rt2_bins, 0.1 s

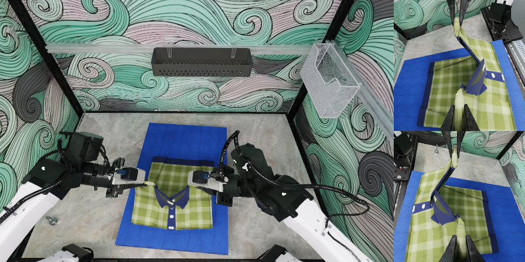R 176 -70 295, 28 77 -57, 94 -11 32, 11. L 185 96 291, 12 -83 -55, -95 6 -29, 11. Camera -117 -55 885, 64 0 -77, 0 -100 1

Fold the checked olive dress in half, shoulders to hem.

0 137 128 124 128 132 128 255 137 127 123 129 133 128 255
